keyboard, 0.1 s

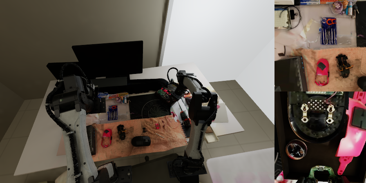R 271 745 508, -9 99 5, 71 3 71, 40. L -224 505 300, -5 89 46, 100 1 9, 94. Camera 804, -1 79 62, 100 2 0

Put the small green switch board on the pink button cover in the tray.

R> r1 x10
